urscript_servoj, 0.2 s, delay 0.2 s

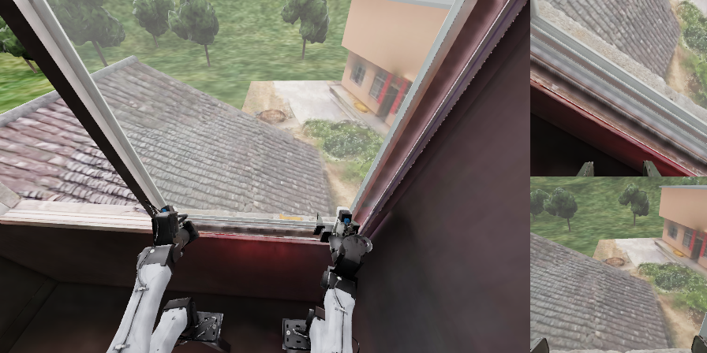R joints -21 46 19 23 -21 -1, 314 -264 239, 100 1 -5, 1 -100 0, 92. L joints 11 48 38 -33 3 -25, 269 255 167, 72 9 -68, 43 -84 34, 33. Camera -99 -54 841, 70 5 -71, 7 -100 0
servoj([-0.3644, 0.7975, 0.3326, 0.4064, -0.3707, -0.0168]) # right
rq_move(0) # right
servoj([0.2000, 0.8391, 0.6638, -0.5793, 0.0550, -0.4361]) # left
rq_move(165) # left

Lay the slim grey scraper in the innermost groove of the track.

servoj([-0.3327, 0.8926, 0.3526, 0.4948, -0.3300, -0.0106]) # right
servoj([0.7473, 1.2221, 0.9220, -0.7123, 0.3906, -0.1394]) # left
rq_move(172) # left
